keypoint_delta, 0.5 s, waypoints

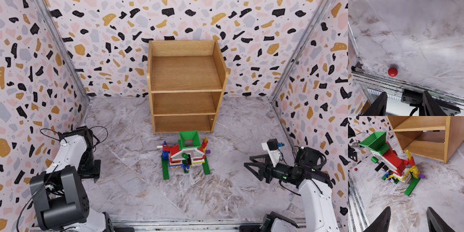R 307 694 353, -74 41 54, 67 34 66, 49. L -334 788 312, -16 96 -23, 96 20 17, 48. Camera 883, 1 77 64, 100 -2 0

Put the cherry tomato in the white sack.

R500500500497498497503501503 L434537457550487487536514501
